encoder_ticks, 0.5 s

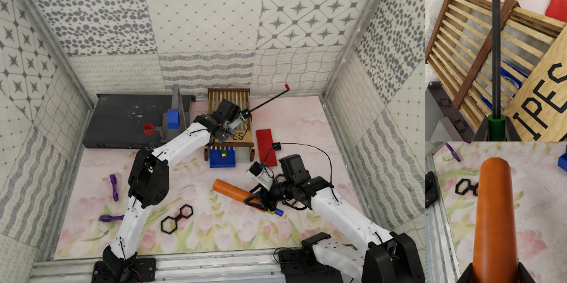R joints 18 59 32 -32 -45 -19, 182 -119 119, 11 79 -61, 80 -44 -42, 41. L joints -42 133 120 -37 -18 32, 486 -56 122, 64 -18 -75, -73 -45 -52, 17. Camera -138 5 928, 57 -1 -82, -5 -100 -2
2258,2723,2417,1687,1539,1833,41,1575,3563,3412,1628,1842,2411,17

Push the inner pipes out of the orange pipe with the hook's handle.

2331,2856,2525,1734,1623,1706,0,1573,3570,3364,1660,1860,2408,0
